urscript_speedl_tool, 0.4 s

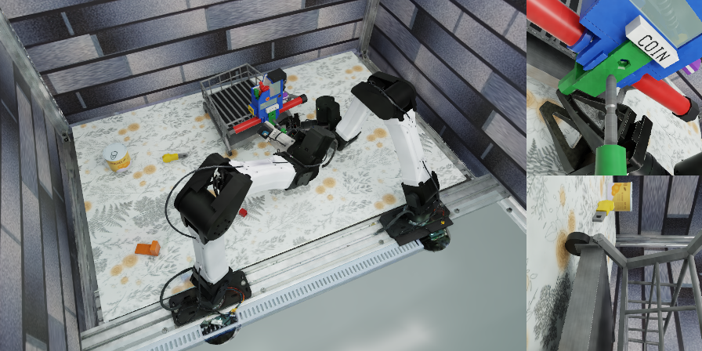R 26 890 808, -99 11 -10, -11 -99 2, 38. L 67 785 707, -19 37 91, 60 -69 41, 14. Camera 955, 0 81 59, 100 0 0

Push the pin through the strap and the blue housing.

speedl(in_tool([0.000, 0.000, 0.000, 0.00, 0.00, 0.00]), a=5) # right
rq_move(149) # right
speedl(in_tool([0.001, 0.002, 0.000, -0.01, -0.01, 0.00]), a=5) # left
rq_move(229) # left
